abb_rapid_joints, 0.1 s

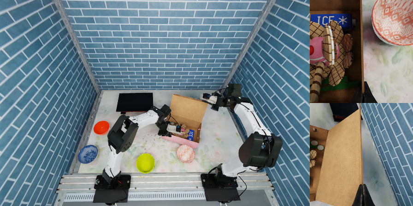R joints -8 89 79 -40 -40 -78, 411 -257 254, 58 56 -59, 81 -28 52, 2. L joints -41 116 84 -46 31 64, 259 -39 74, -21 -50 -84, -94 33 3, 2. Camera -135 77 889, 64 -2 -77, -1 -100 1
T_ROB_R: MoveAbsJ [-8.5,88.9,79.3,-40.1,-40.2,-77.7], vmax, fine, tool0;
T_ROB_R: g_MoveTo 2.4;
T_ROB_L: MoveAbsJ [-40.9,116.5,84.5,-46.1,30.7,64.1], vmax, fine, tool0;
T_ROB_L: g_MoveTo 2.5;

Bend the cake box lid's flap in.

T_ROB_R: MoveAbsJ [-6.2,79.6,66.3,-23.7,-36.2,-78.7], vmax, fine, tool0;
T_ROB_R: g_MoveTo 0.0;
T_ROB_L: g_MoveTo 0.0;
